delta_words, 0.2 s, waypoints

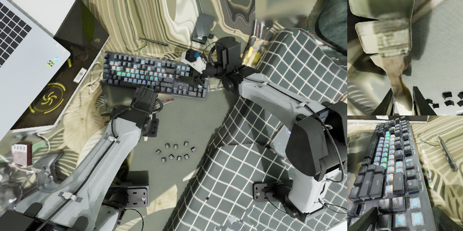R 45 573 164, -85 51 12, 21 12 97, 74. L -98 573 -69, 0 98 -21, 99 -2 -12, 25. Camera 605, 1 100 -3, 100 -1 0

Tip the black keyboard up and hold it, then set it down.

R right 1 down 10 away 1 tipnear 7 cw 1 tipleft 2 close 12 L right 0 tipaway 0 open 37
